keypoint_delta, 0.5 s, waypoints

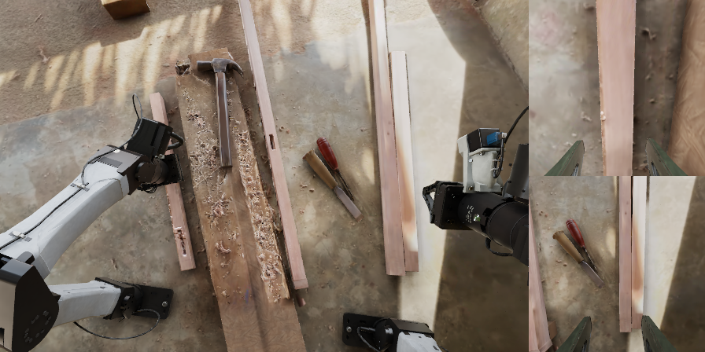R 301 491 101, 0 89 45, 100 1 -3, 46. L -265 714 202, -9 97 23, 97 3 25, 57. Camera 771, -1 96 26, 100 1 0

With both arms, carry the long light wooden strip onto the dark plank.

R404550517501502493492500500 L565401531505490529495493530
